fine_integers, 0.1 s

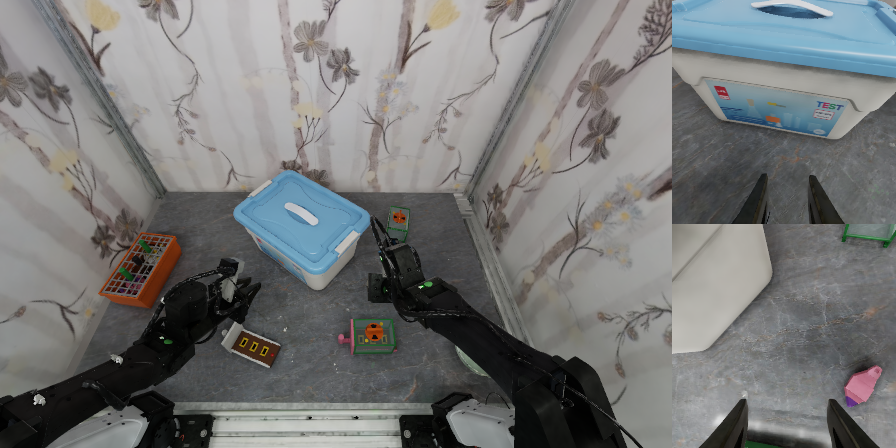R 310 -179 112, 55 18 -81, 8 -98 -16, 56. L 299 145 130, 78 -49 -39, -51 -86 6, 29. Camera -57 -60 803, 63 -1 -77, 0 -100 1
30972,-17922,11213,-28311,-430,-8687,5579,29863,14515,13035,22997,-5779,14862,2894

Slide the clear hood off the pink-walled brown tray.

26992,-16688,12159,-29260,97,-6814,5550,27918,10290,12908,21869,-7569,14445,2785
